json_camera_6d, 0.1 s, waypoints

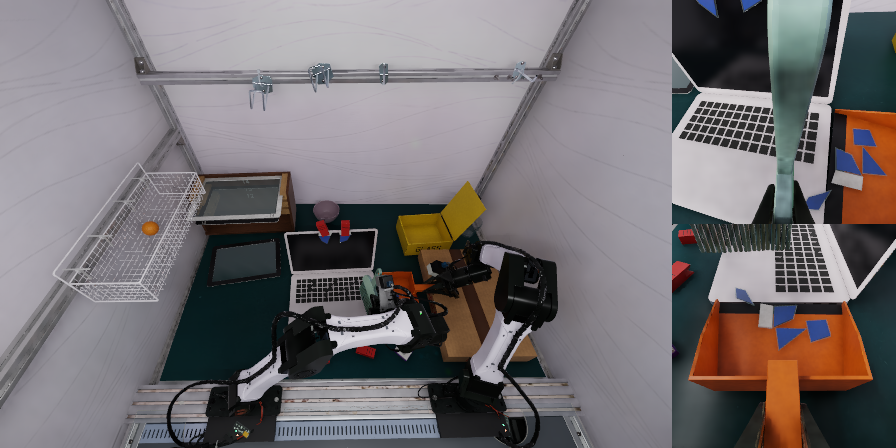R 299 213 903, -82 37 43, -1 -76 64, 21. L 114 219 801, -29 -27 92, 96 -9 28, 11. Camera 890, 0 -66 -75
{"right": {"position": [0.299, 0.213, 0.903], "rotation": [-0.568, -0.526, -0.633, -0.009, -0.765, 0.644], "gripper": 0.021}, "left": {"position": [0.114, 0.219, 0.801], "rotation": [-0.007, -0.960, -0.281, 0.956, -0.089, 0.280], "gripper": 0.011}}

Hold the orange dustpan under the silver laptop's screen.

{"right": {"position": [0.297, 0.221, 0.898], "rotation": [-0.595, -0.507, -0.624, -0.036, -0.759, 0.651], "gripper": 0.000}, "left": {"position": [0.109, 0.237, 0.819], "rotation": [0.029, -0.961, -0.274, 0.944, -0.063, 0.323], "gripper": 0.000}}
